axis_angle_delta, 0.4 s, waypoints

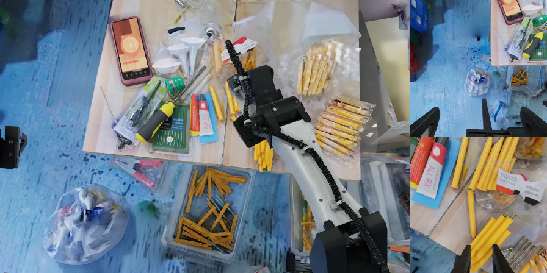R 434 -102 92, 28 9 -95, 62 -77 12, 24. L 274 357 296, 45 1 -89, 2 -100 0, 94. Camera 106 -33 975, 31 4 -95, 13 -99 0

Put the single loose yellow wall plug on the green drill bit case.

right position: 2.1 2.5 -3.9; rotation: -0.44 -0.38 0.82 2.9; gripper: 2.3
